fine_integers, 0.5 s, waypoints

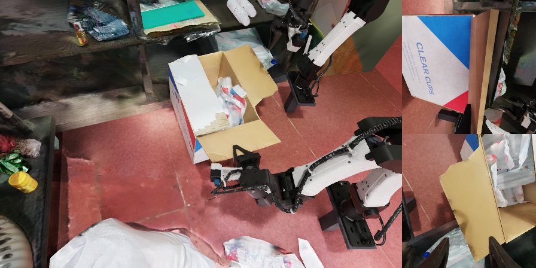R 194 -226 382, 25 15 -96, 97 1 26, 47. L 353 111 246, 29 -94 -20, 10 -18 98, 3. Camera 502 495 858, -5 -58 -81, -100 2 5
19420,-22612,38188,21152,21716,4334,4711,35345,11090,24618,17512,3029,1854,316

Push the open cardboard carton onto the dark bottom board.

19435,-22616,38167,21188,21693,4320,4676,35279,11158,24953,17423,2811,1990,0
